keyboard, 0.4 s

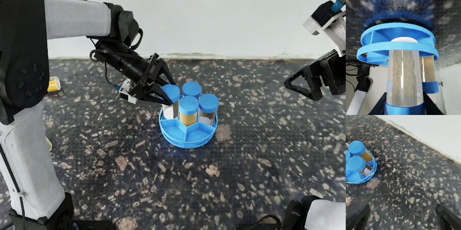R 269 351 358, -38 75 54, 83 1 56, 94. L -11 444 387, 75 62 -22, 29 0 96, 47. Camera 547, -1 81 59, 100 1 0

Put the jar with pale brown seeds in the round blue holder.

L> f8 x45
